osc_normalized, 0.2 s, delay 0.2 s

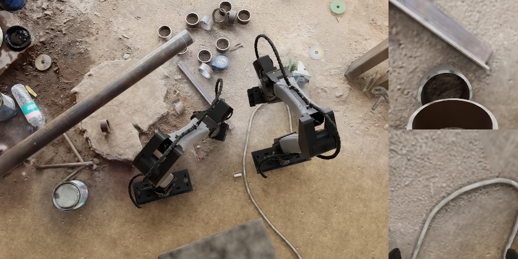R 213 -217 112, 8 -5 -100, -9 -100 4, 87. L 152 -16 74, 13 -26 -96, -54 -83 15, 58. Camera -210 167 1445, 27 -7 -96, -25 -97 0

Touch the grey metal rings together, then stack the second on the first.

[0.004, -0.005, 0.001, 0.000, 0.000, 0.000, -0.89, -0.002, -0.001, 0.001, 0.004, -0.008, -0.001, 0.64]
